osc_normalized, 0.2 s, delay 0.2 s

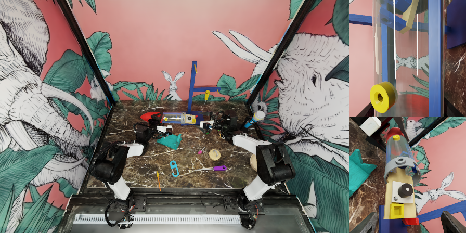R 410 -88 208, 44 88 -17, 63 -17 76, 80. L 441 134 182, 86 -50 -8, -13 -7 -99, 71. Camera -106 52 886, 62 0 -78, 0 -100 0

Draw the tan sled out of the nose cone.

[0.031, -0.036, -0.007, 0.032, 0.174, 0.091, -0.73, 0.000, 0.000, 0.000, 0.000, 0.000, 0.000, 0.35]
